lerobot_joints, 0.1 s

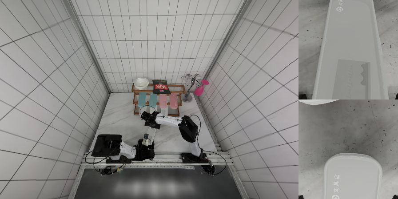R joints 57 119 91 -55 13 71, 264 27 57, 27 -4 -96, -26 -96 -4, 91. L joints -89 86 16 10 -49 -61, 132 70 19, 76 -32 -57, -30 -95 13, 90. Camera -127 61 889, 65 0 -76, 0 -100 0
{"right_j1.pos": 57.1, "right_j2.pos": 118.8, "right_j3.pos": 90.8, "right_j4.pos": -54.5, "right_j5.pos": 13.3, "right_j6.pos": 71.4, "right_grip.pos": 98, "left_j1.pos": -89.1, "left_j2.pos": 85.9, "left_j3.pos": 15.9, "left_j4.pos": 10.2, "left_j5.pos": -49.0, "left_j6.pos": -61.5, "left_grip.pos": 97}

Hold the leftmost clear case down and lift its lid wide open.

{"right_j1.pos": 57.9, "right_j2.pos": 122.2, "right_j3.pos": 94.5, "right_j4.pos": -58.4, "right_j5.pos": 13.1, "right_j6.pos": 73.2, "right_grip.pos": 99, "left_j1.pos": -89.6, "left_j2.pos": 86.6, "left_j3.pos": 14.6, "left_j4.pos": 12.4, "left_j5.pos": -52.1, "left_j6.pos": -62.2, "left_grip.pos": 98}
